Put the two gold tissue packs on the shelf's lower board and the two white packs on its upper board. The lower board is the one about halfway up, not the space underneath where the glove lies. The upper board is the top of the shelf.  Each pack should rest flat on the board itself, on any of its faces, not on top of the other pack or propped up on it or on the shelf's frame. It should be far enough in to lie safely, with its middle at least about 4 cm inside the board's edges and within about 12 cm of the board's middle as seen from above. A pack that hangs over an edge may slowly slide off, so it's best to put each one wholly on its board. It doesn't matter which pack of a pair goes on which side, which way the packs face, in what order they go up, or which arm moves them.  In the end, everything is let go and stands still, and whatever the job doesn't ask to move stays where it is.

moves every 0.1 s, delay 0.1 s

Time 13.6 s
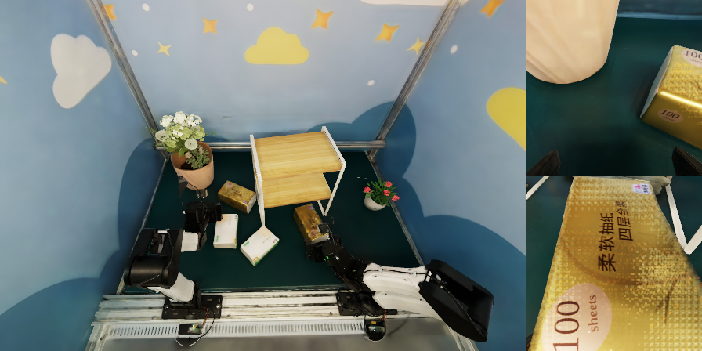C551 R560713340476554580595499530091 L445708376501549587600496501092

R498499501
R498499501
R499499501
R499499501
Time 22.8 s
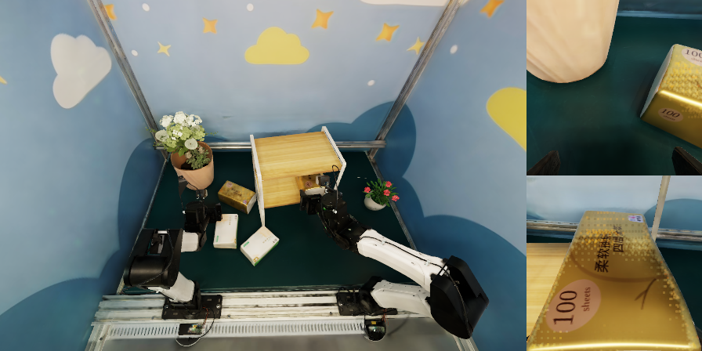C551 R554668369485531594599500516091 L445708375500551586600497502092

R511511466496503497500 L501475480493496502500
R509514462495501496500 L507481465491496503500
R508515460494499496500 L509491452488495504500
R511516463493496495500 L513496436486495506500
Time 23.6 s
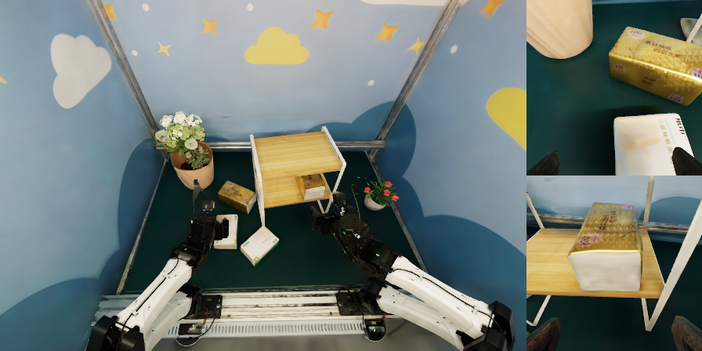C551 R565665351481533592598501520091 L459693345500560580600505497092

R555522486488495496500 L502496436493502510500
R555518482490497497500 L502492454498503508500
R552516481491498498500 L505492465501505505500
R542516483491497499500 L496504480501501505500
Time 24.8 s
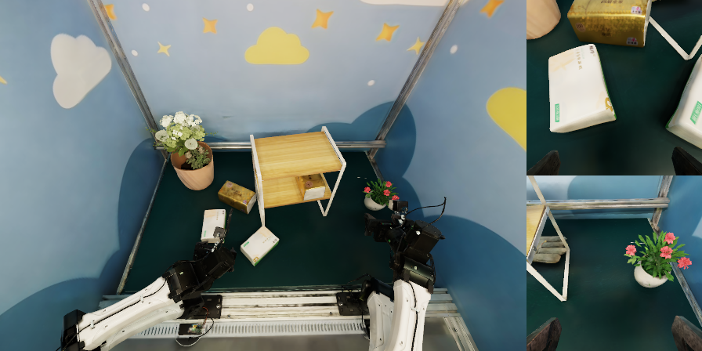C551 R608669343503543590600499497091 L465696325506564577597514481092

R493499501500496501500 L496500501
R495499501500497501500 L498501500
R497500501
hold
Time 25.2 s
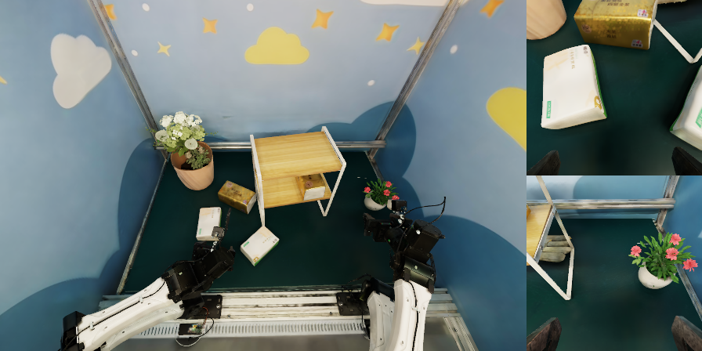C551 R607669344500543590600500500091 L464695325504563577598514483092

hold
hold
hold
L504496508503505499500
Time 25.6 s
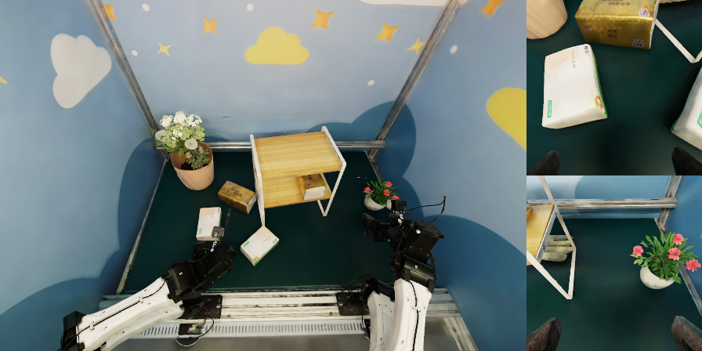C551 R606669344499543590600500501091 L464696325504563577598515483092

L508492517507509498500
L498490530511506496500
L492487538514503495500
L485488540515501496500
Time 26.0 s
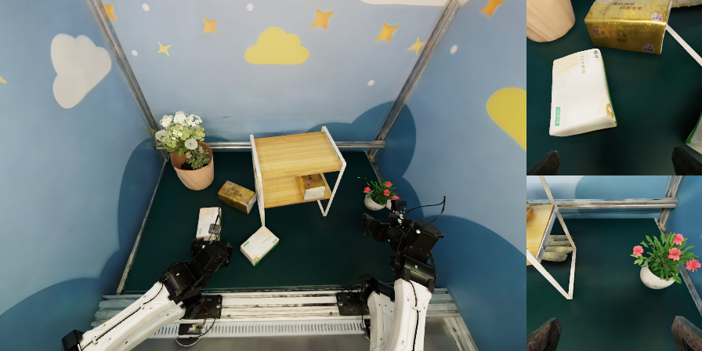C551 R606669344499543590600500501091 L458697332499560580598515491092

L485488539515501497500
L490489532513503498500
L494491526510503499500
L503489518508506499500
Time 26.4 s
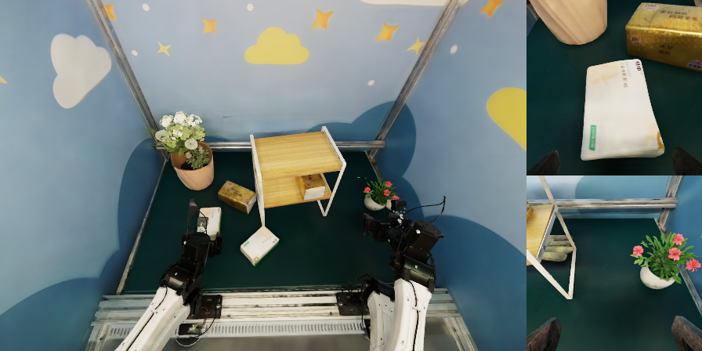C551 R606669344499543590600500501091 L448699340491555583599515501092

L508487513508507499500
L510485510508507499500
L509487508507506499500
L508488506506505499500
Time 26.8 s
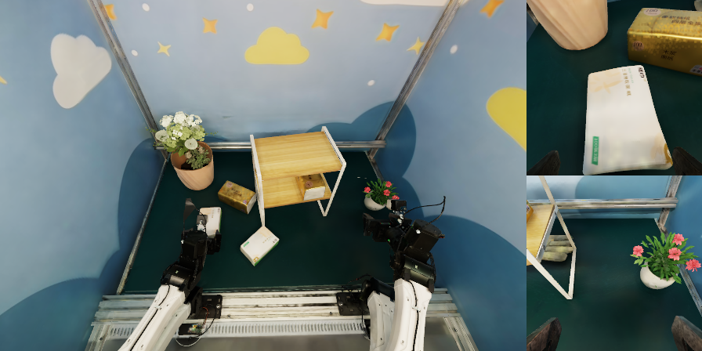C551 R606669344499543590600500501091 L448699341492553584599515499092

L507490506505504499500
L506491505504503499500
L504493503503502499500
L503496502
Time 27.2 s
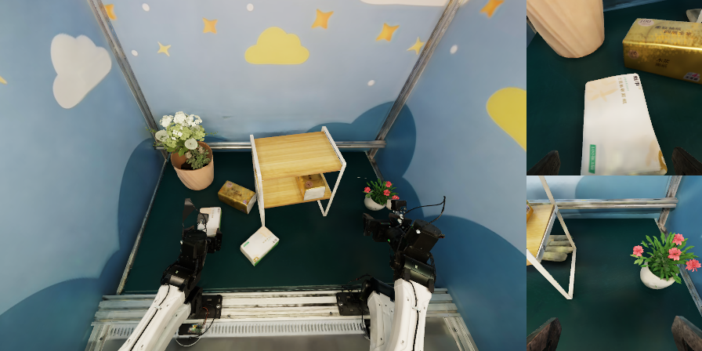C551 R606669344499543590600500501091 L450697343495550586599515497092

L502498500
hold
hold
hold
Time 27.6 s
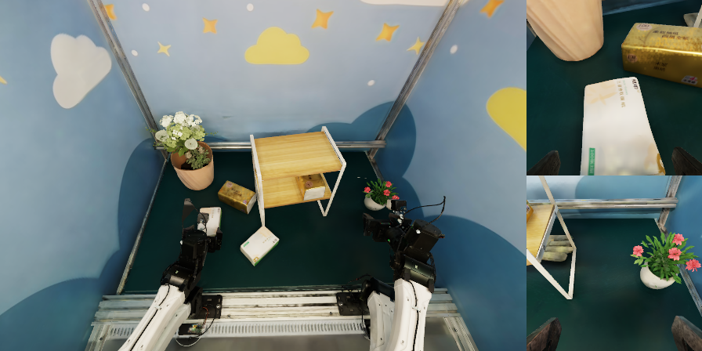C551 R606669344499543590600500501091 L450696343495549587599515497092

L504495517505499507500
L508490535510498514500
L509503539507499517500
L506510534506499516500
L499507524506499510500
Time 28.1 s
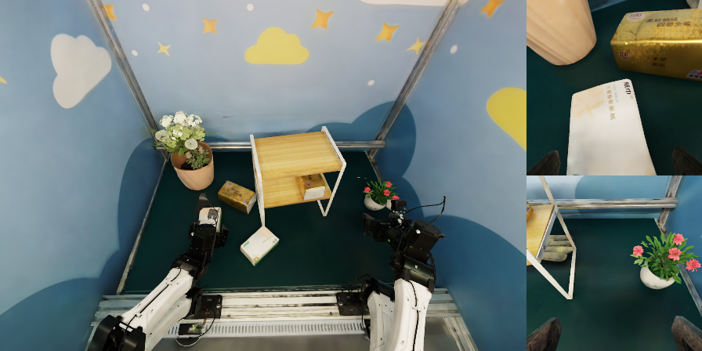C551 R606669344499543590600500501091 L453704351490553584595530493092

L494504516506499506500
L492501510505499500500
L492502505503500497500
L493500504502501490500
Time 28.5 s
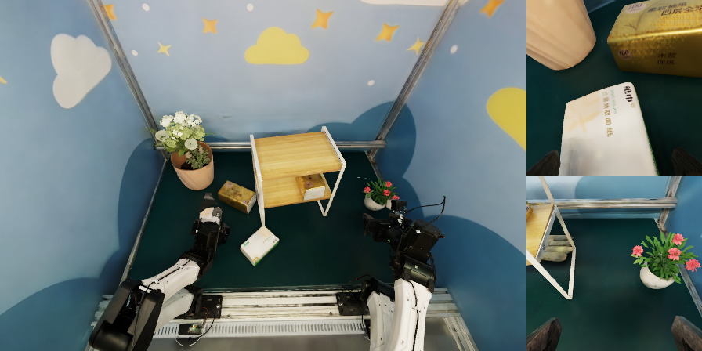C551 R607669344499543590600500501091 L452706354488549586594533494092

L493500503501501484500
L493498503502500480500
L496497504504500478500
L498503503503501479500
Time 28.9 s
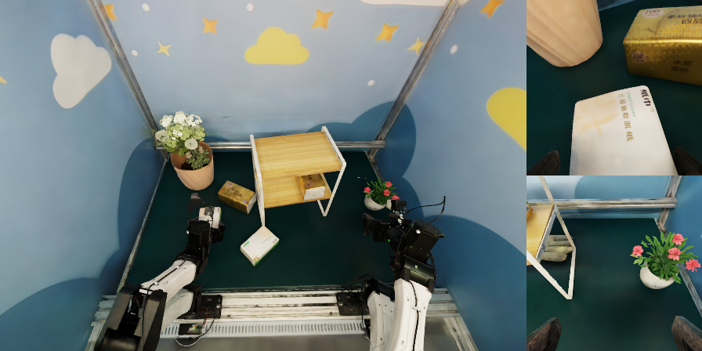C551 R607669344499543590600500501091 L448705355493549587598522496092

L499508502503500481500
L500518499499500485500
L501525495496499489500
L501516497497499492500
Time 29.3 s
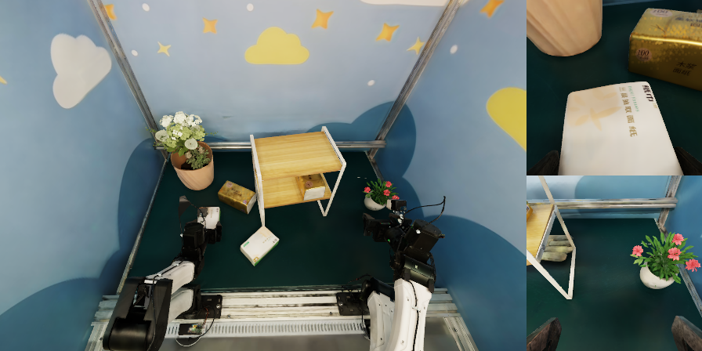C551 R607669344499543590600500501091 L447710355500550586600506496092

L500505500500499495500
L500497502502499496500
L499499501501499497500
hold
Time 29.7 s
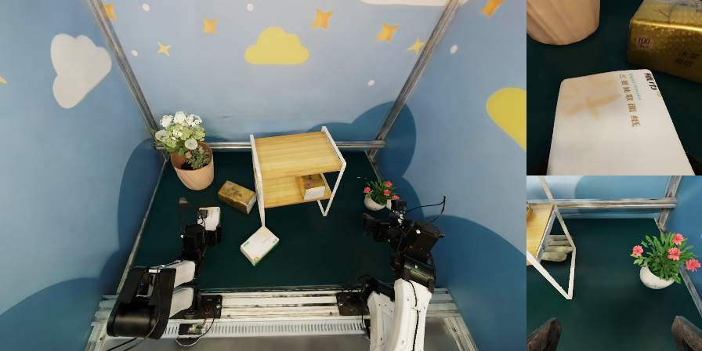C551 R607669344499543590600500501091 L448712355502551586600503496092

hold
L499502499
L499502499
L499502498
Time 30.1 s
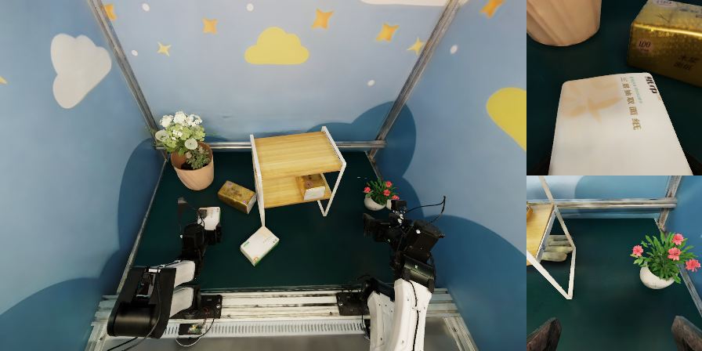C551 R607669344499543590600500501091 L448712355502551586600501497092

L499502499
L500502499
hold
hold
L500501499500500500460
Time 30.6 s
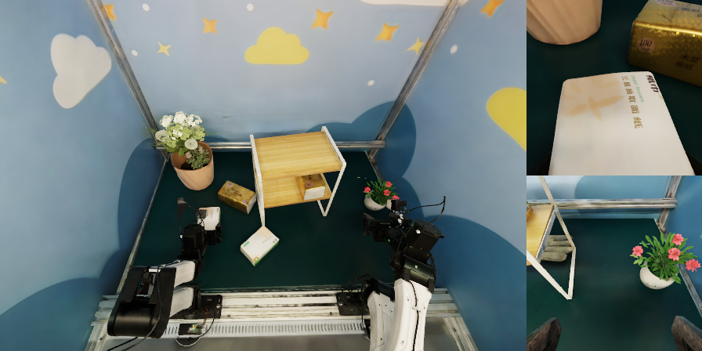C551 R607669344499543590600500501091 L447712355502551586600500497092

L500501499500500500460
L500501499500500500460
L500501500500500500460
L500501500500500500460
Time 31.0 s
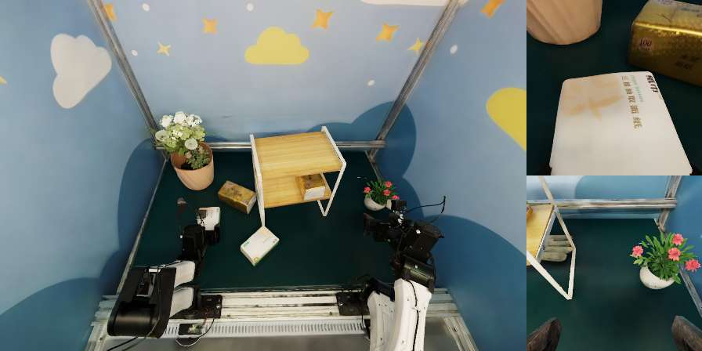C551 R607669344499543590600500501091 L447712355502551586600500497081

L498504491493499501490
L497507483487497502490
L499490480488496503490
L502475482492494503490
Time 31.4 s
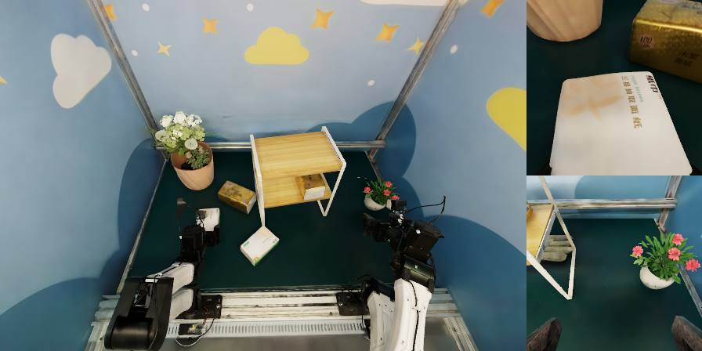C551 R607669344499543590600500501091 L447711352501555584600501499081

L513455481499496504490
L521442480505497504490
L528438474507499504490
L530438471508499503490
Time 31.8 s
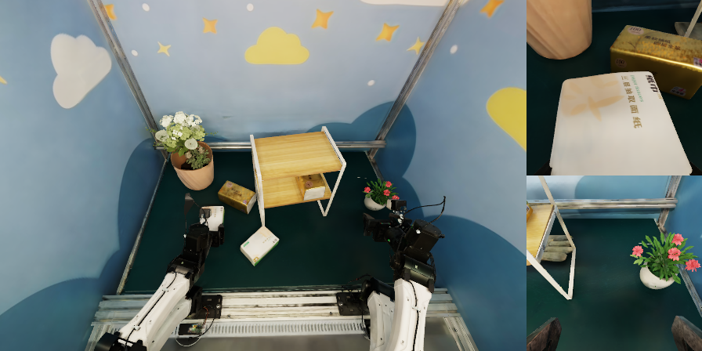C551 R607669344499543590600500501091 L458694347505548588600503493081

L530438468508500503490
L528436468510500502490
L528434469511500501490
L529432471512500500490
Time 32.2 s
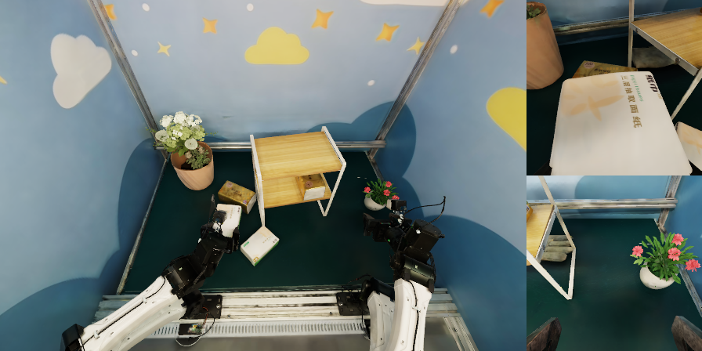C551 R607669344499543590600500501091 L474677337517541590598504479081

L532432475511499499490
L534431478511499498490
L538431483511498497490
L543430487511498497490
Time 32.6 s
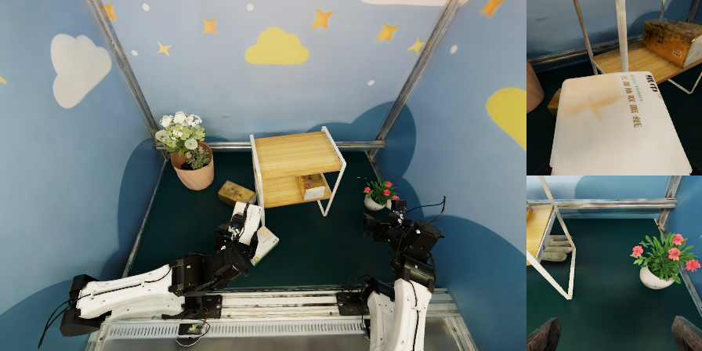C551 R607669344499543590600500501091 L494656326529533590594507467081

L546431495510497496490
L550433501509497496490
L549435513508496495490
L551436522508496495490
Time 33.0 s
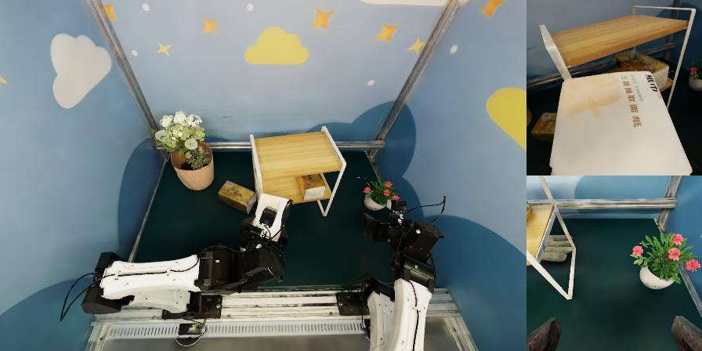C551 R607669344499543590600500501091 L515639326530527591594508467081

L548442536507495496490
L543447548506494496490
L538454556505495497490
L536459558504496497490
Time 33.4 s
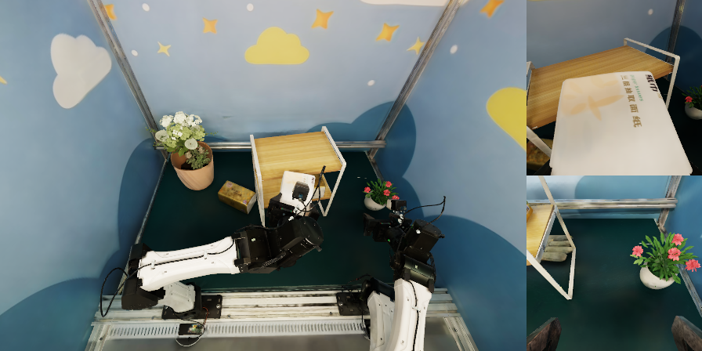C551 R607669344499543590600500501091 L529628338525523594596507473081

L532466558504497498490
L530471557503498498490
L525477553502499498490
L522480550501499498490
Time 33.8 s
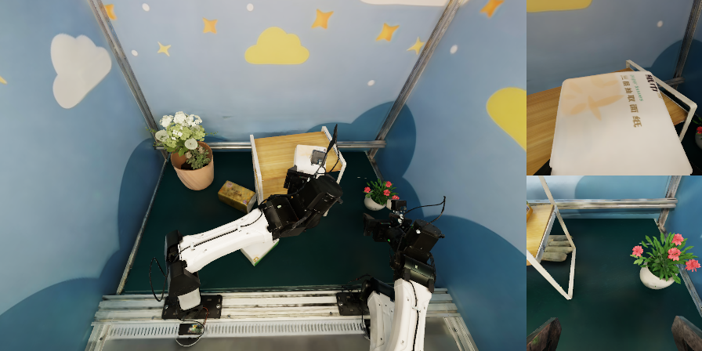C551 R607669344499543590600500501091 L541621361519521596598505480081

L517487544500499499490
L514492540499499500490
L510500534
L507505529498500501490
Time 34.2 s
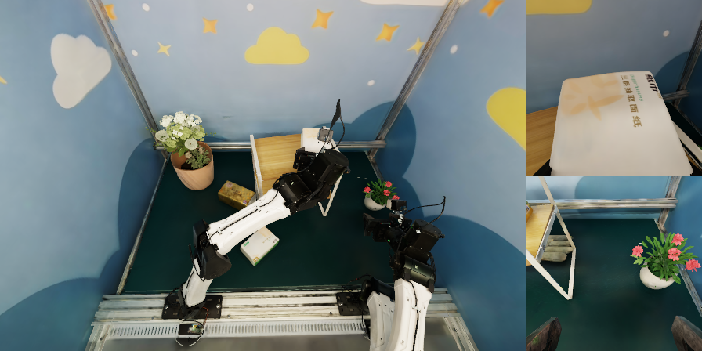C551 R607669344499543590600500501091 L547619375517521596598502482081

L503509521
L502508516498500501490
L500505510
L500502507499500500490
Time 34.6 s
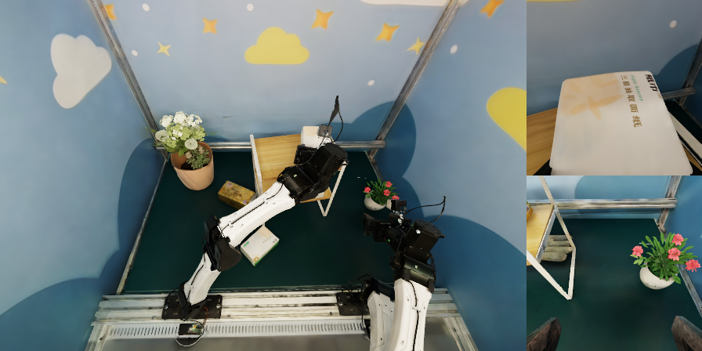C551 R607669344499543590600500501091 L548624383516524596598503483081

L499501504
L499501503
L499500502
L499500502
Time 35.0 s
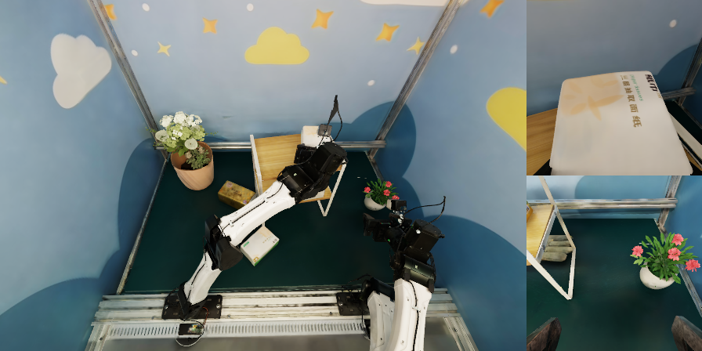C551 R607669344499543590600500501091 L548624384517525595598502482081

L499500502
L498500502
L498500502
L498500502
L498499501
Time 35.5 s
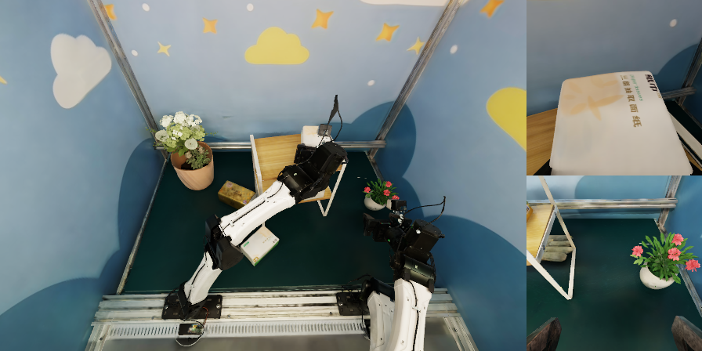C551 R607669344499543590600500501091 L548624384516525595598503482081

hold
hold
hold
L500500500500500500514
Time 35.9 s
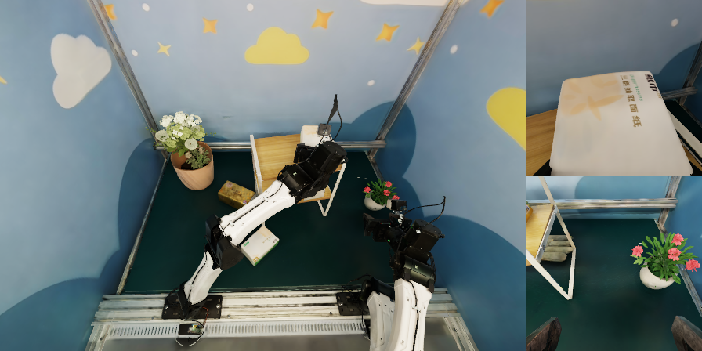C551 R607669344499543590600500501091 L548624384516525595598503483081

L500500500500500500512
L500499500500500500510
hold
hold
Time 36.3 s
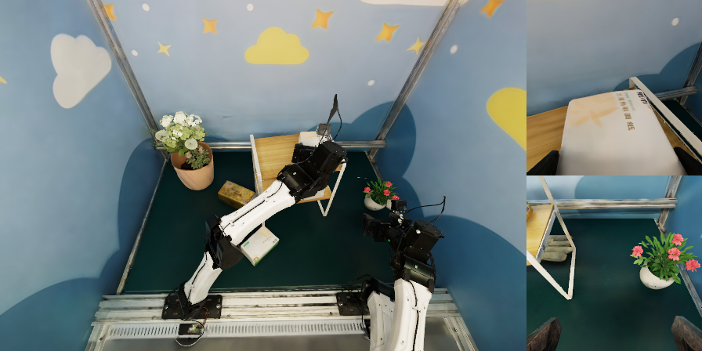C551 R607669344499543590600500501091 L548624384516525596598503483091

hold
L501490500504500499500
L501478500508500499500
L501469499511500498500
L500463497513500497500
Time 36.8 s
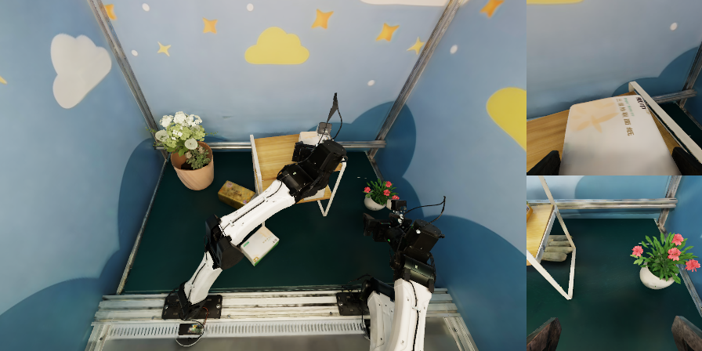C551 R607669344499543590600500501091 L548622385516521596598503483091

L497461494512500496500
L493461492511500496500
L481468485507501497500
L469473477504502499500
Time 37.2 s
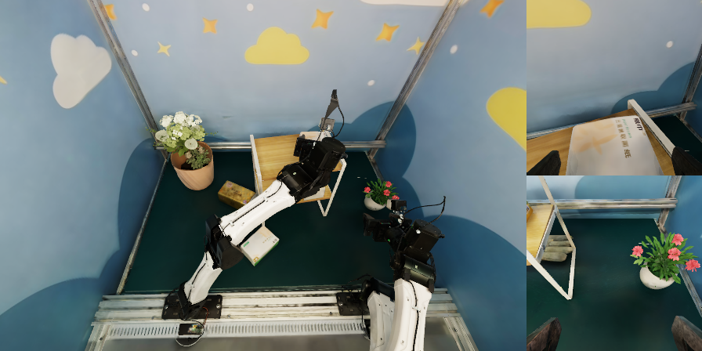C551 R607669344499543590600500501091 L548617385516514598598504483091

L453477467501503499500
L442477461500504498500
L436485456499505497460
L435495455497505497460
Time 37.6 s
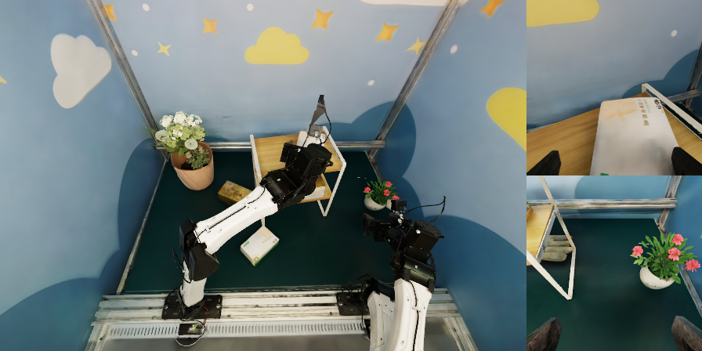C551 R607669344499543590600500501091 L533617374518519597598509480072

L437508456496505498464
L440518458494506499483
L443529459493506500491
L446535460493506500500
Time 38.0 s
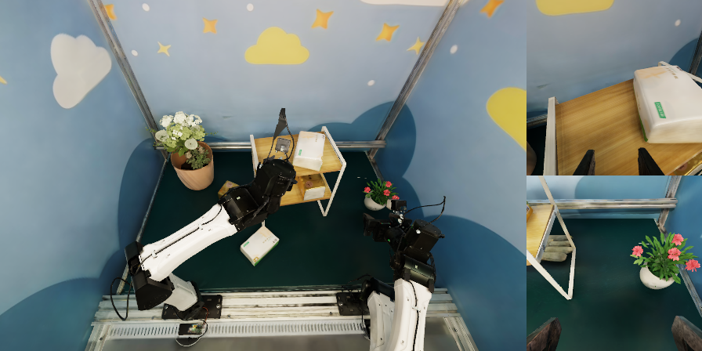C551 R607669344499543590600500501091 L515620362521523595597509476035

L450542465493506499500
L453546470493506498500
L459551482493504498500
L464555490493503497500
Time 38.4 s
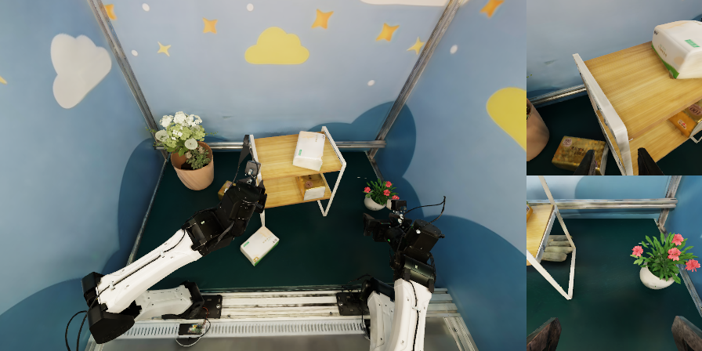C551 R607669344499543590600500501091 L495636351524531592596508472035

L471558505494501496500
L476557515495499495500
L483552529496498493500
L488547537498497493500
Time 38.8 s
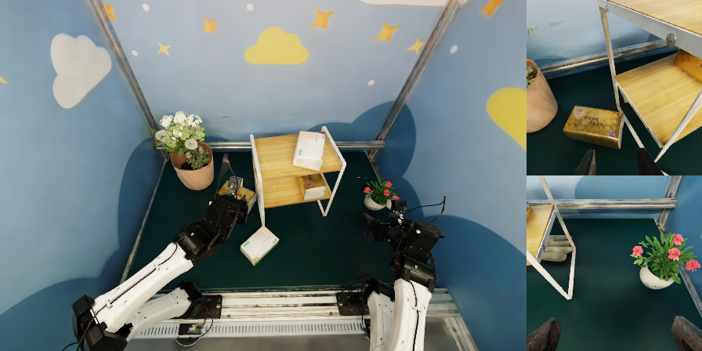C551 R607669344499543590600500501091 L482659355517542589597506478035

L494545546499496493500
L498546550499496494500
L501541550500497495500
L501536548501497495500
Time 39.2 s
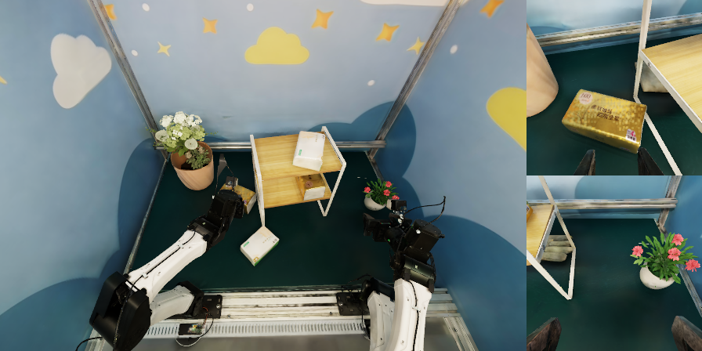C551 R607669344499543590600500501091 L477677368510551586599504486035

L503528540503498495500
L504522535504498495500
L505513526505499496500
L505509520505500496500
